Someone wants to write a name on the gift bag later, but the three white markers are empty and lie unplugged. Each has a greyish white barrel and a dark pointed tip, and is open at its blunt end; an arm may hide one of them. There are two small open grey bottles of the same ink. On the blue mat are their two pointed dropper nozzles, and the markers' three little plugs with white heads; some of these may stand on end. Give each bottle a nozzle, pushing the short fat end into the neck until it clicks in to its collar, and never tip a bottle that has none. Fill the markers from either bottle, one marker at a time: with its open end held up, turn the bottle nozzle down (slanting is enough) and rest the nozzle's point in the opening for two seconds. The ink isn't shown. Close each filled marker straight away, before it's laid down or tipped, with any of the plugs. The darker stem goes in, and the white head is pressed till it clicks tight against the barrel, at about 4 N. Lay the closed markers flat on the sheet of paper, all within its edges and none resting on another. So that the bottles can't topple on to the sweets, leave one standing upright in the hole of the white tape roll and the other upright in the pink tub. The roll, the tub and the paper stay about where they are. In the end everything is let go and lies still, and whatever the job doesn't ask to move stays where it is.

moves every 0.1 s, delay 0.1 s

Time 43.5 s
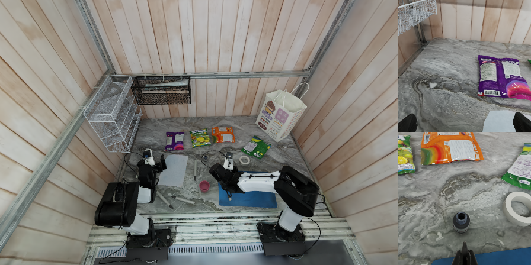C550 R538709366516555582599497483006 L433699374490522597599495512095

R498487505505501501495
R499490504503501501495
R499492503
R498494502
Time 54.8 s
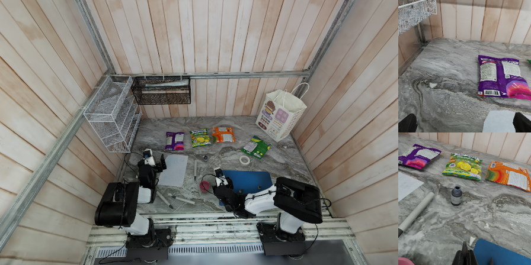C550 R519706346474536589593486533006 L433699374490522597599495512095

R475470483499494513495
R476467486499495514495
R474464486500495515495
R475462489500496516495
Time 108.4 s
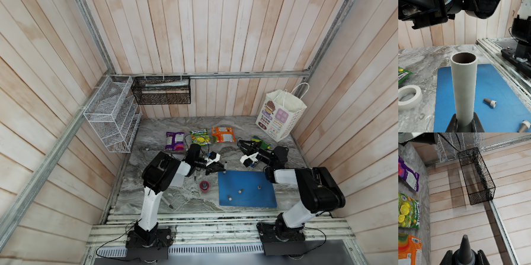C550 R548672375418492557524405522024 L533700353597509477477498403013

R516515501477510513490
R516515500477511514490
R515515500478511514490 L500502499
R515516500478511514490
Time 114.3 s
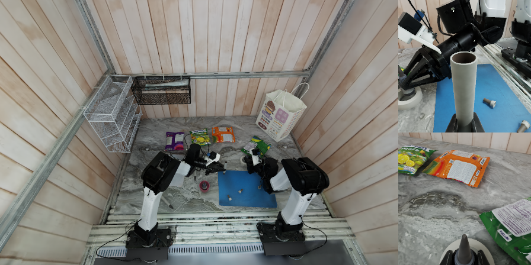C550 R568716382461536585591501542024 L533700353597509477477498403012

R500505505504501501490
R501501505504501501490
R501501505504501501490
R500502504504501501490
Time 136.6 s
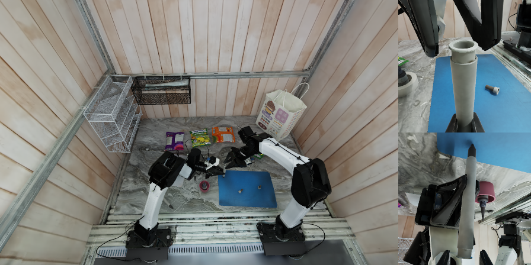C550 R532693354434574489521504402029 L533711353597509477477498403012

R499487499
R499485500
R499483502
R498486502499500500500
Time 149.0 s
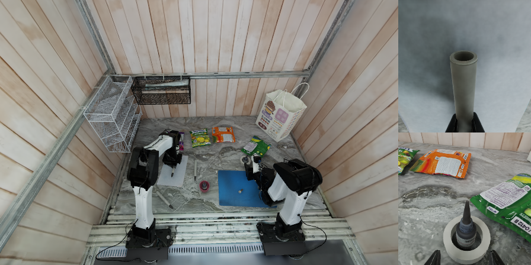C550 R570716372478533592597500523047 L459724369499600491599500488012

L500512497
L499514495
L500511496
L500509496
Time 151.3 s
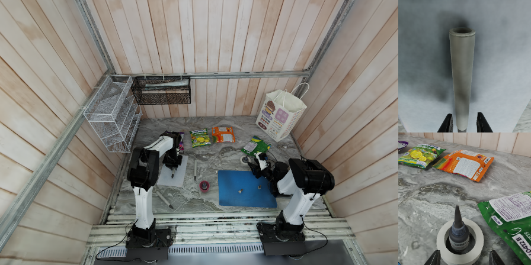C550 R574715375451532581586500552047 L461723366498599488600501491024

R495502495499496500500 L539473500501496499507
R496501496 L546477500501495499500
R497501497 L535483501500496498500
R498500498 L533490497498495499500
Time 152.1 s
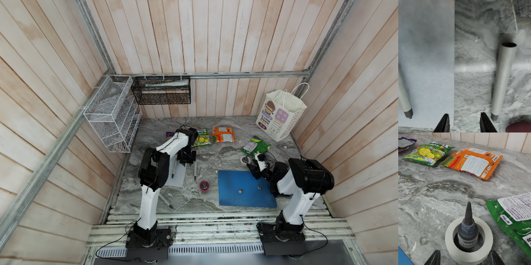C550 R572716374447533578583501555047 L483716367499600490600501496030

L519494496498497499506
L513498496498497499506
L512499496
L513500497
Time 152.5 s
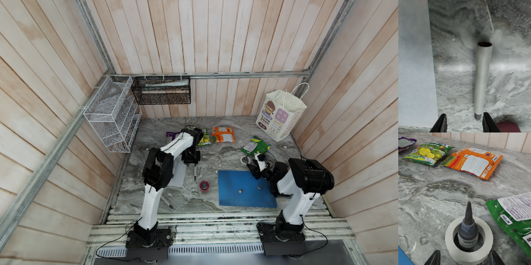C550 R572716374447533578583501555047 L487717367499599489600501499035

L514500498
L515499499
L515499500
L513497501
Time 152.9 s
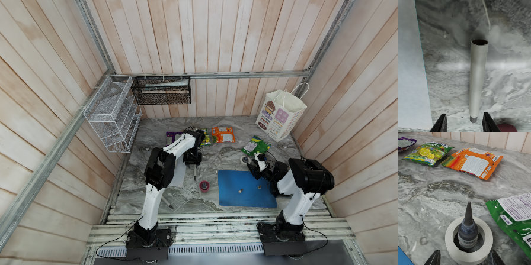C550 R572716374447533578583501555047 L489719365498599487600502500035

L511496502
L509494502
L508494502
L508494502
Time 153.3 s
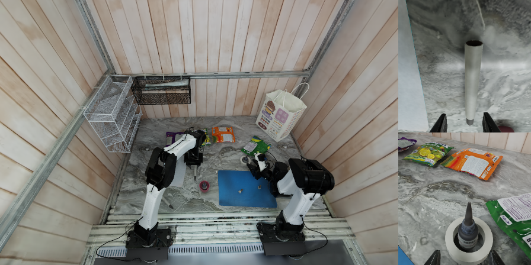C550 R572716374447533578583501555047 L489720366499599488600501500035

L508494502
L507494501
L504496499
L501498498
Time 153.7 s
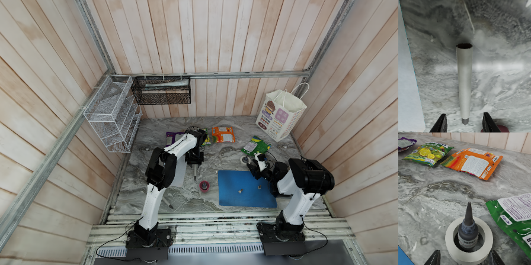C550 R572716374447533578583501555047 L492718366501599489600499499035

L499499498
L499499499
hold
hold
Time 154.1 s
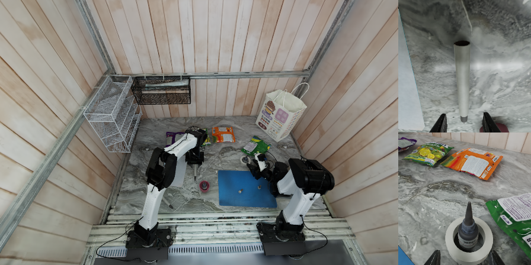C550 R572716374447533578583501555047 L492718366500599488600499499035

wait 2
R497502507 L499510498
R495504513 L499517497
R496505516 L498520496
R494508517 L499520496
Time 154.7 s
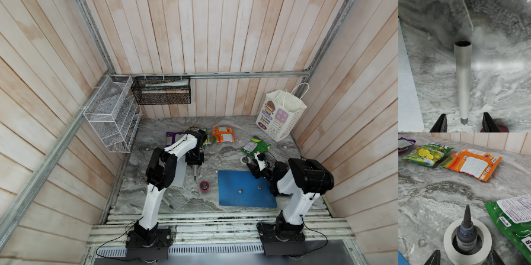C550 R571716376448532579583500555047 L491721365500599487600500500035

R494509515 L500517499
R494508513 L501515500
R495506512 L501515499
R495505511 L500515498
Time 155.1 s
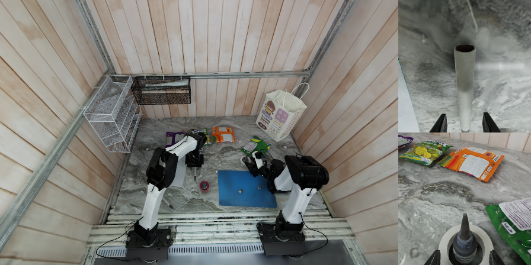C550 R570718379448533578583500555047 L491724365500599488600500500035

R495505510 L500514498
R495505510 L500511498
R495506510 L500508498
R496505509 L500507498
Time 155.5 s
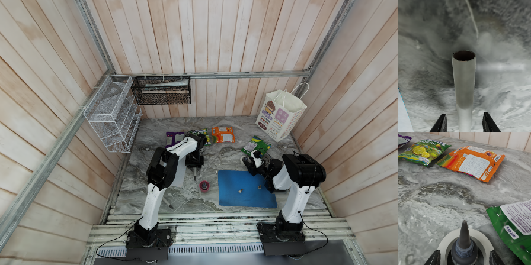C550 R569719381448533578583500555047 L491726365501599488600499500035

R496504507 L499506497
R498503505 L499506497
R498502505 L499504497
R498503505
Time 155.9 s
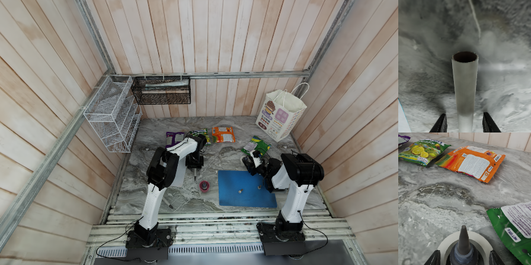C550 R568719381448533579583500555047 L491727364500599488600500500035

R498503505
R498502503
hold
hold
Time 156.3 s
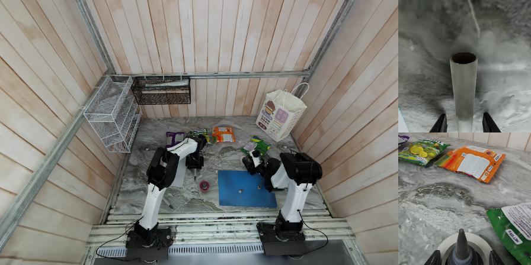C550 R568720382448533579584501555047 L491728364500599488600500500035

hold
hold
hold
R500501500500500500460 L500499500500499500465
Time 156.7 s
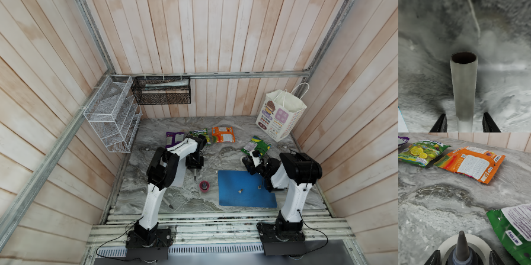C550 R568720382448533579584501555047 L491728364500599488600500500035

R500501500500500500460 L500499500500499500465
R500500500500500500471 L500499500500499500485
R500500500500500500477 L500499500500500500488
R500500500500500500477 L500499500500500500488
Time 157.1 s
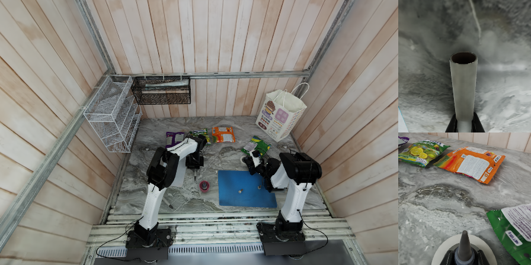C550 R568720382448533579584500555024 L491728364500599488600500500013

R500500500500500500477 L500499500500500500488
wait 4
R500490498 L501488500
R499479497 L502476500501501499490
R498470497502498498490 L506468504504504493490
R497464497506496497490 L511461510509507486490
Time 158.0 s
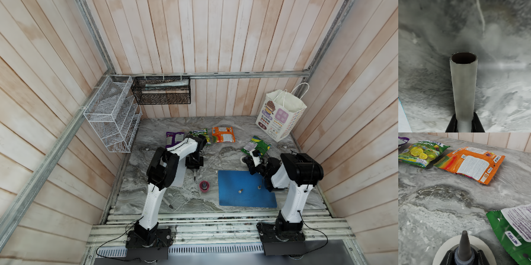C550 R568717383448533579584500555024 L491727364500599487600500500013

R497470497510493493490 L516459511512510481490
R495475496513489490490 L518461510514512479490
R493475495517487487490 L519468509514514479490
R491469496520486486490 L521473509514514479490
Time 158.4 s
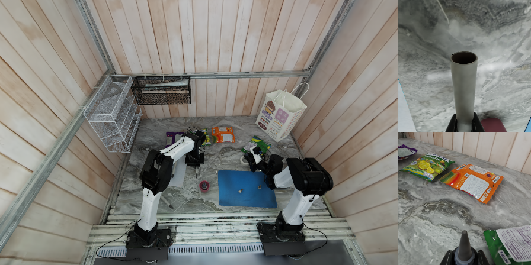C550 R566709382445528579580491559024 L495716364513599495599486491013

R490465497523486486490 L524473510516515478490
R489465497525486486490 L526472510517515478490
R488465497526486485490 L528469511519516477490
R487464497528487485490 L530467511520517477490
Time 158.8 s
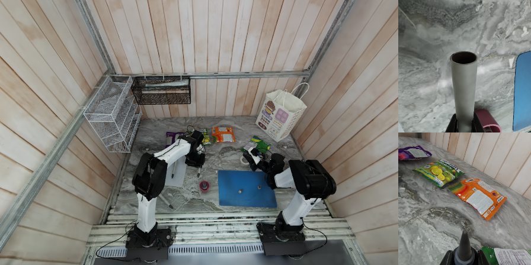C550 R563703381438522575569470566024 L500711363532595502592470476013

R487460498530487486490 L530467511521517477490
R486458498531487486490 L531466510522517477490
R485459497531487486490 L531466510523518478490
R484459496531487486490 L532464510524518478490
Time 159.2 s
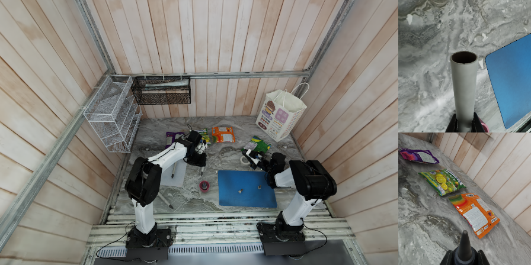C550 R560697380433515573559451564024 L505706363546588508583460462013

R484459495531488486490 L533462509525519478490
R485460495531489486490 L533462507525519478490
R485460494532489486490 L533460507526519478490
R486461494532490487490 L533459507527519478490
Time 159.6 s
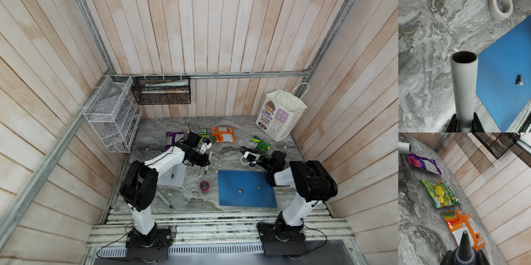C550 R555689379426506567543428554024 L512701362562577514568455442013

R486462494532490487490 L532459506528519478490
R485462493532491487490 L531457505528519478490
R486462493533491487490 L531457504529519478490
R486462493533492488490 L530456504530519478490
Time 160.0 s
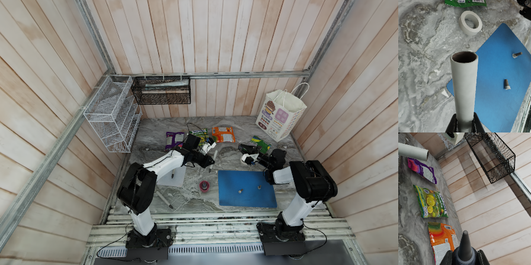C550 R551682378420498560530412537024 L519696362575564516552458426013

R487462493533492488490 L529458502531519479490
R487463493532493488490 L527458501531518479490
R487464493532493489490 L526459500532518479490
R487464492532493489490 L525459500532518479490
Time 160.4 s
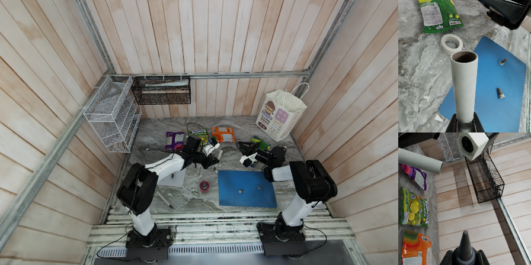C550 R547675377415492552518403515024 L525692361585550515535467412013

R487465492533494490490 L525460500533518480490
R487466492533494490490 L525463500533518480490
R488467492533495490490 L520471500526514485490
R488467493532495490490 L513481500519509489490
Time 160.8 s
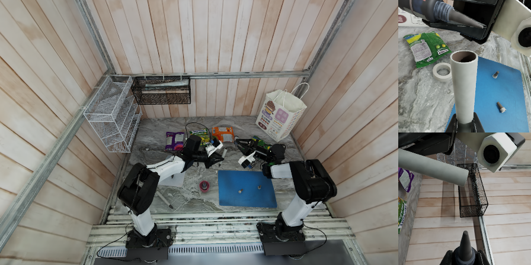C550 R543668376411486543510401488024 L530685361593534512519485403013

R489468493532496491490 L508485500513506492490
R488468493532496491490 L506487500510505494490
R489469493532496492490 L505488501509504495490
R489469493532496492490 L505489501508503495490
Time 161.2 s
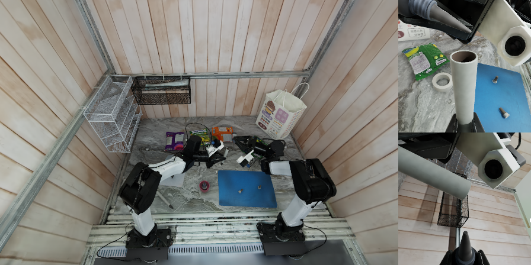C550 R539661375407483533503407462024 L531684360594531511515489402013

R489470493532497493490 L504490501507503496490
R490472494531497493490 L503493501505502497490
R493479495523498495490 L502496501503501498490
R493482496522499495490 L501498501
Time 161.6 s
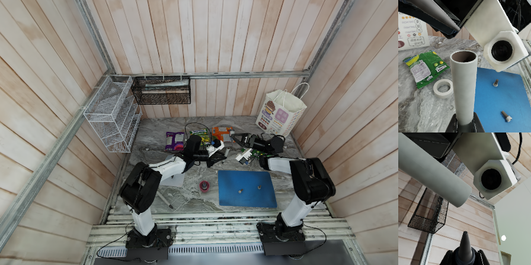C550 R535654374405481524501421439024 L532682361596527511513494401013

R493486496521499496490
R493487496518499497490
R494492496513500498490
R495498496508501499490
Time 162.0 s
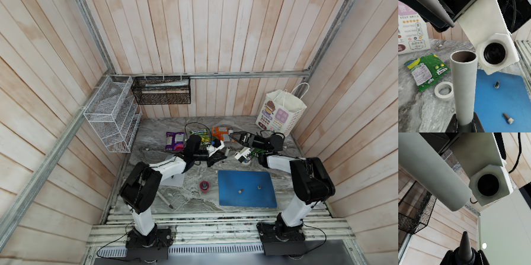C550 R533652372404480519500431427024 L532681361596526511512496401013

R495502496505501499490
R496503496503501499490
R497505496
R498505497
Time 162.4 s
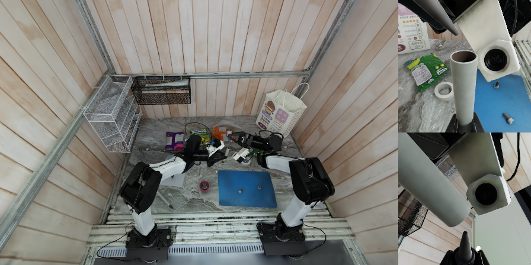C550 R531652371404480517500434425024 L532681361596526511512496401013

R500503499
hold
hold
hold
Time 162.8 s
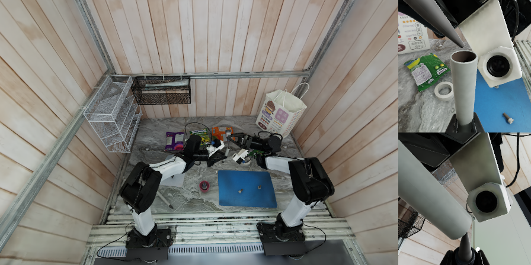C550 R531653370403480517500434425024 L532681361596526511512495401013

hold
R502499501
R502498501
R501497501
